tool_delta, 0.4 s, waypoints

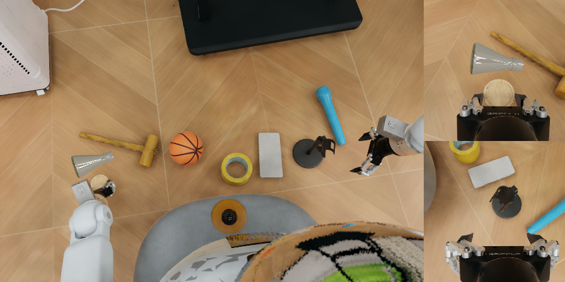R 433 1031 311, -24 97 9, 36 0 93, 102. L -374 1169 252, -22 84 50, 91 0 41, 61. Camera 1244, 0 94 33, 100 0 0

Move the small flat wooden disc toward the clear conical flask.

R500500500500500500500 L473511525500500500459
